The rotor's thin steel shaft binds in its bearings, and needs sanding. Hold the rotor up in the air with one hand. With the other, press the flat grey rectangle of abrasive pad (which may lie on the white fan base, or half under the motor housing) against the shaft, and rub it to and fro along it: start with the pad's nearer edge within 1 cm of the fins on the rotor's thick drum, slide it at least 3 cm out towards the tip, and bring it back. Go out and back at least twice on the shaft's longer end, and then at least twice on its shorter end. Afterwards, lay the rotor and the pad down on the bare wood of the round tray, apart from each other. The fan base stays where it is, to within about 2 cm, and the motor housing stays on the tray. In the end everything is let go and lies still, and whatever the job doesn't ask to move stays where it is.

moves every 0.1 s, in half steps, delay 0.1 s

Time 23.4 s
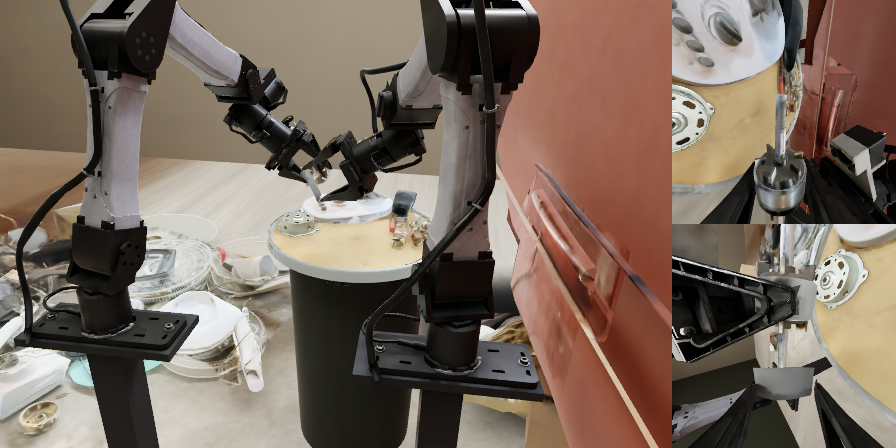C522 R489565457416550523550586494059 L493567476576565500565424491042

R504522545514486506490 L508496482492504494490
R501520540513488505490 L508496482493504495490
R500520535513488505490 L508498485493504495490
R497518530510488505490 L508498485496506496490
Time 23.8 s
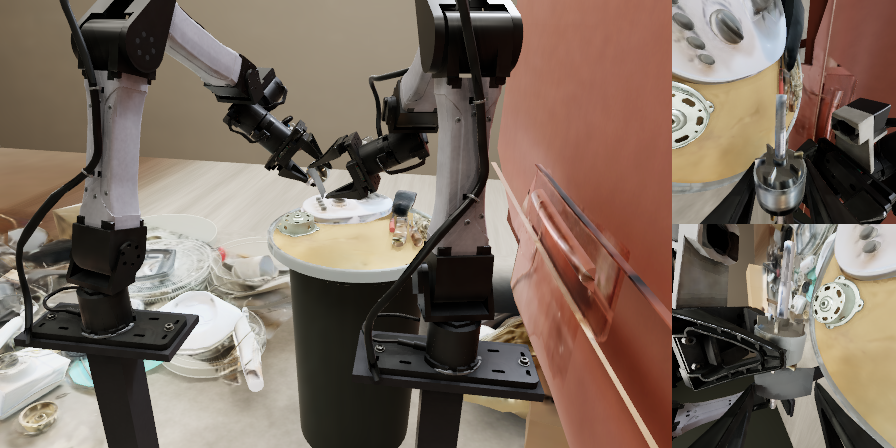C522 R491566465414546523547588500059 L492567476577564500564424493042

R496518528508490503490 L508498485496506496490
R499518528507494502490 L509498483496506496490
R500516530507496499490 L511498479496508496490
R498516504504500496490 L512496478495510494490
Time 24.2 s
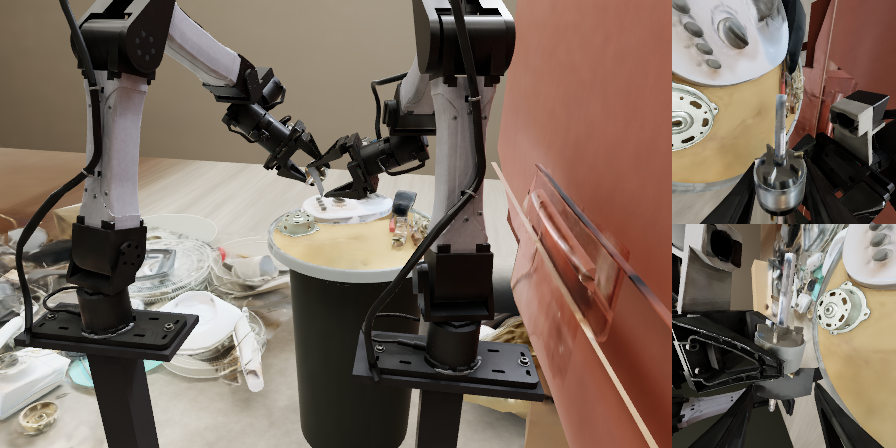C522 R490567467411542519543590503059 L492567477576565501565424493042

R497514481503502492490 L512496475495510494490
R491514451495506486490 L514496474495510494490
R485514424487508482490 L512498475495510494490
R478516414481508482490 L506502483497506500490
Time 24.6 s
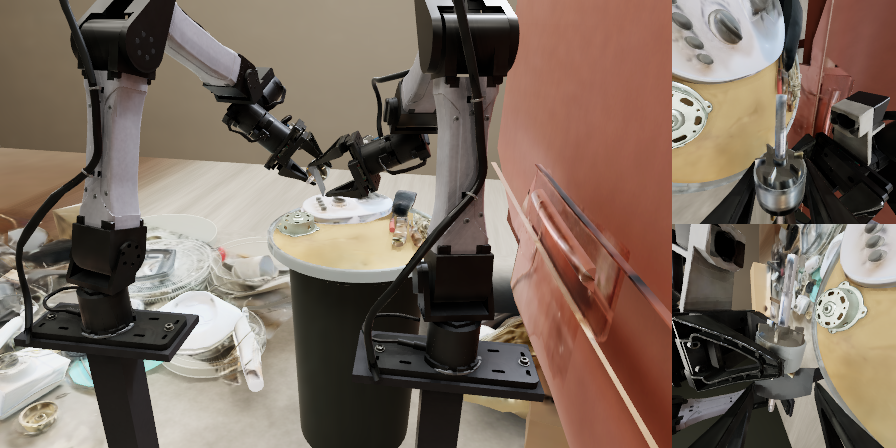C522 R491566465414545523546589502059 L493566476578563498562422494042

R470520405476504486490 L502506496
R466528407476500495490 L495508507504498504490
R470536411477496499490 L492508512505496506490
R476542421479494501490 L491508514505494506490
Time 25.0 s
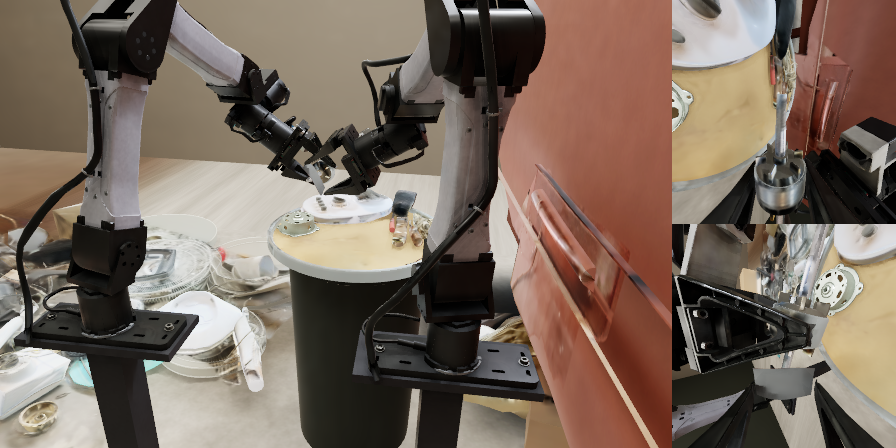C522 R489562456419552527553585497059 L495566472579561493560421493042

R477540428482494501490 L489508515505494506490
R479538435483492502490 L490508512504494504490
R480536440486492502490 L490508509503496506490
R486534470486492502490 L491508508501496504490
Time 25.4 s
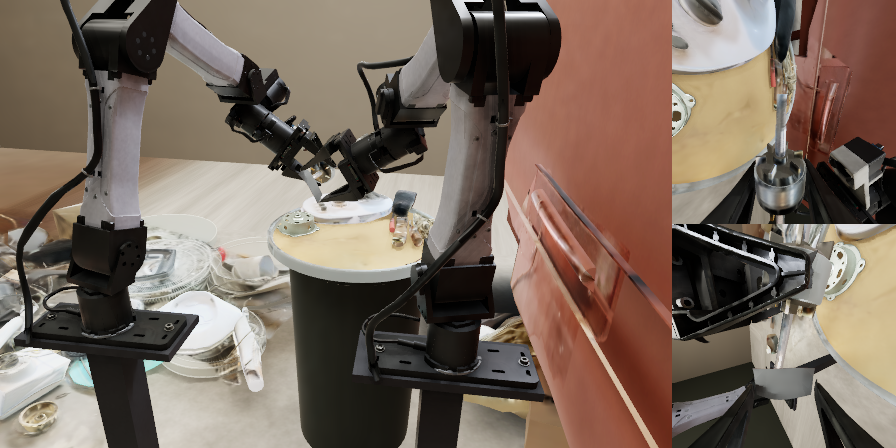C522 R488563450419553527554584495059 L495566473579561495561421492042

R490532493486492502490 L490508507
R495532521490490504490 L491506505
R500530544494490505490 L494504503
R506526554504488507490 L500500494
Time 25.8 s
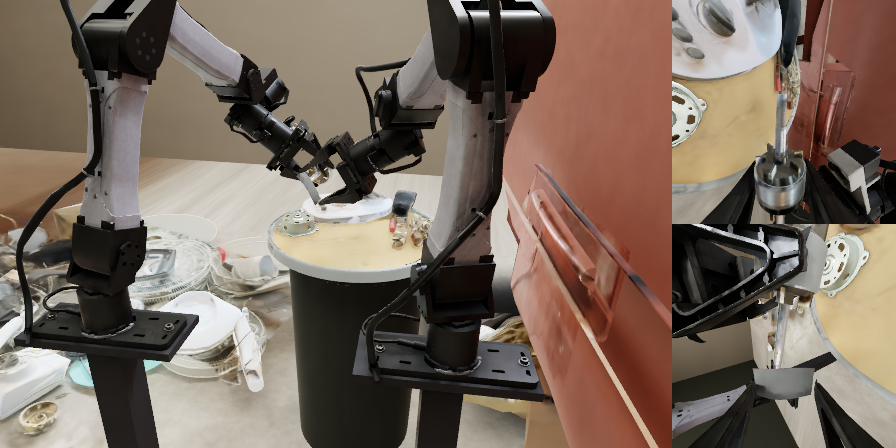C522 R487565451418552523552585493059 L493567475577564499564423492042

R509522557510488507490 L508498485493504495490
R508518553514486509490 L511496482493506495490
R505516550515486508490 L509496483495506494490
R503514541515488508490 L509496483496506496490
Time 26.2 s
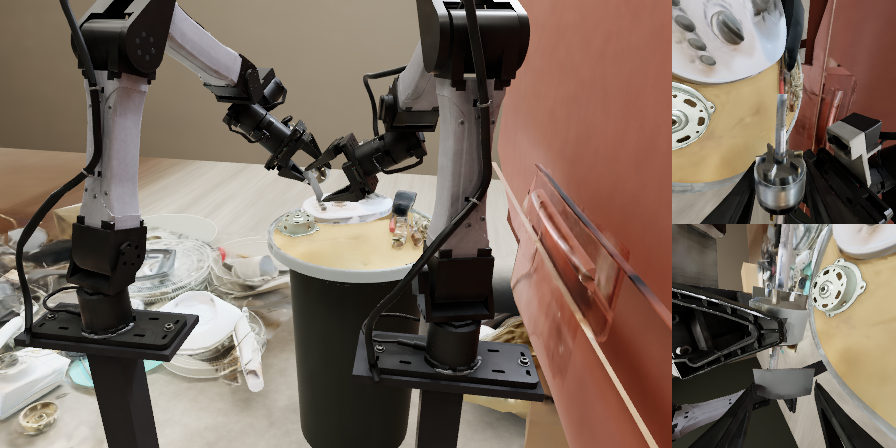C522 R489567461415549522549587496059 L492567476576564500564424492042

R501514537515488508490 L509498486496506496490
R502514531511490506490 L508498488497504497490
R502516531510490505490 L508500488
R502514531508494503490 L508498485496506496490
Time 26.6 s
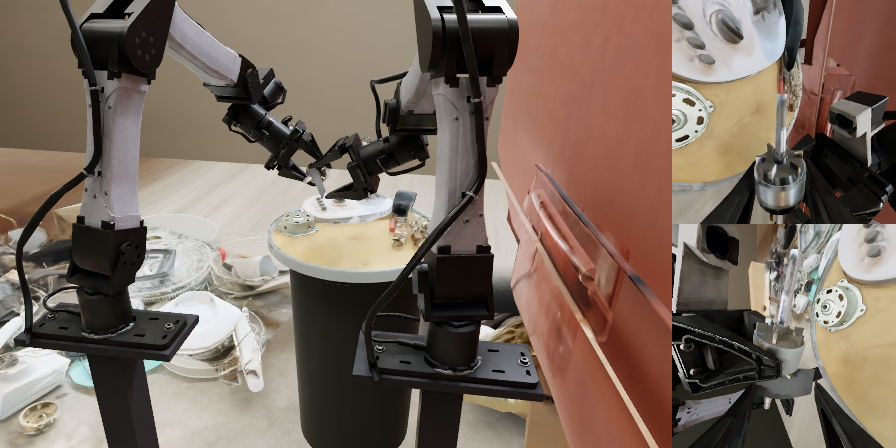C522 R490567466413544521545589502059 L492567476576564500564424493042

R502512531508496500490 L511496482496506496490
R505508517506498497490 L514496476495508494490
R510504507506500495490 L515496475495508494490
R519496485503502492490 L515496475495510494490
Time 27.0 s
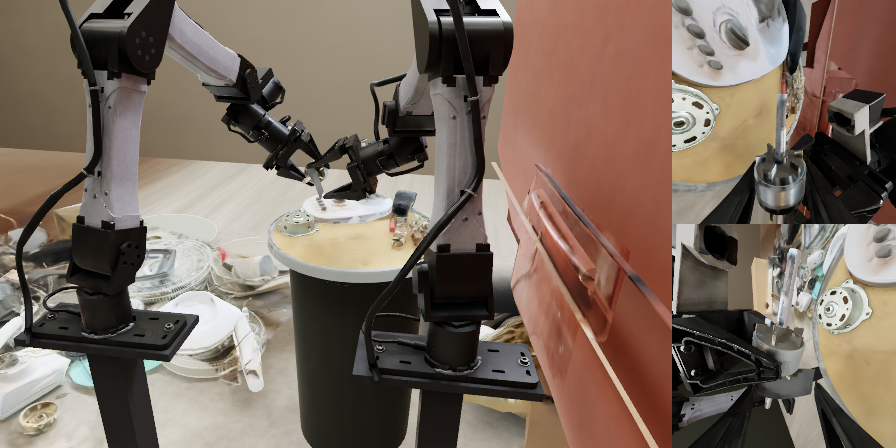C522 R490567467411542518543590502059 L491567477576565501565424493042

R524488464500504489490 L515496475495510494490
R539478456500506489490 L511496482496506496490
R546474452503504492490 L500502494
R561470468506500495490 L490512507501496507490
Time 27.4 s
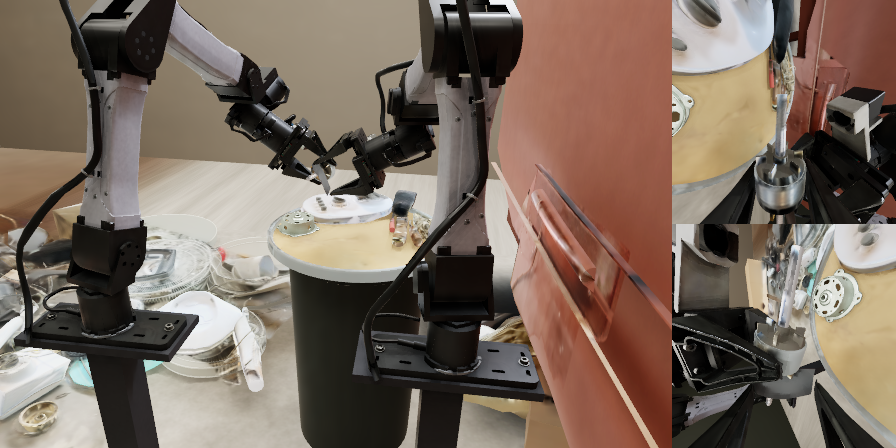C522 R494563462414547519547588497059 L495565473580560494559420492042

R571468486507498496490 L482520519504492510490
R565466535513500499490 L476522527505490512490
R547468574517498501490 L478518526507490510490
R526492599504500502490 L482514522505492509490
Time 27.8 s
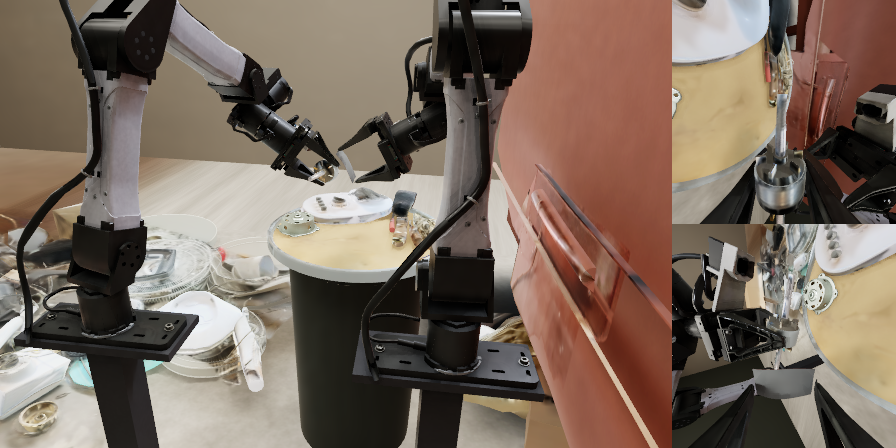C522 R505556462416550521550587493059 L496565471579560493560420492042

R517506610497502503490 L491510514503496506490
R504514605494506503490 L498506507
R495520595489508502490 L501502504
R473536568489506502490
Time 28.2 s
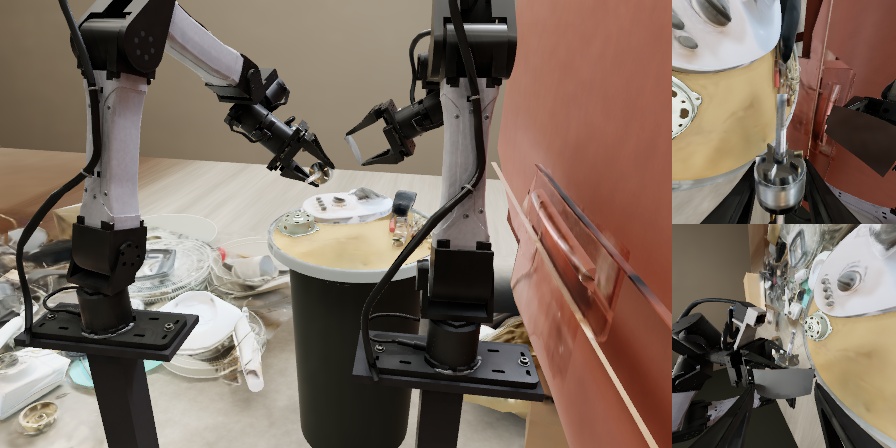C522 R508554480417549524550587494059 L494566473578563496563422493042

R450548546489504502490
R444552519487500504490
R453550502484500504490
R465558494481502503490
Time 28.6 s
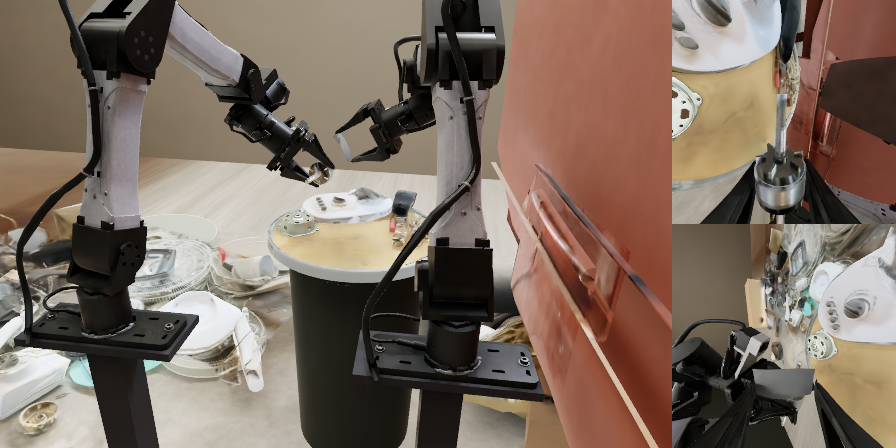C522 R502556489417549527550587496059 L494566473577563496563422493042

R466568490480502502490
R464568484480500502490
R465566480481500503490
R470562476481500503490
